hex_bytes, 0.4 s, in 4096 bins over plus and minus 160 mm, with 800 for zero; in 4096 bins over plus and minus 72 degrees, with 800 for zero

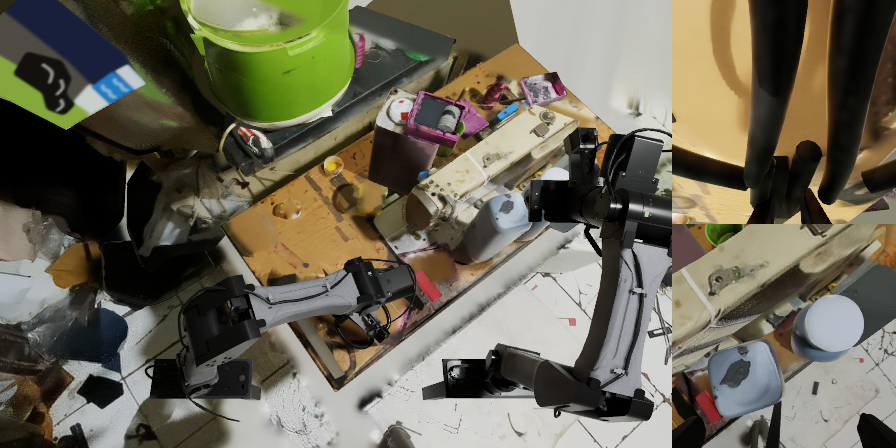R 385 741 352, 0 86 51, 100 0 -1, 92. L 16 999 244, -16 95 27, -74 6 -67, 18. Camera 1054, 0 93 38, 100 -1 0

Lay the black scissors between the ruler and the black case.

8008008008008008000008698348697F781E7F9FFF
